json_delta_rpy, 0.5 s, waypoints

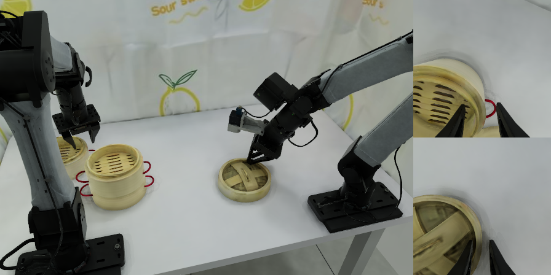R 182 -128 35, 26 41 -88, 85 -53 0, 24. L 333 295 54, 14 4 -99, 30 -95 1, 45. Camera -422 148 595, 77 -20 -60, -25 -97 0

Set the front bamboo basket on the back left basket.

{"right": {"position": {"x": 0.8, "y": 4.2, "z": -1.1}, "rotation": {"roll": 0.5, "pitch": -0.1, "yaw": 0.8}}, "left": {"position": {"x": -3.3, "y": -0.4, "z": -5.0}, "rotation": {"roll": 0.1, "pitch": 0.3, "yaw": -0.3}}}
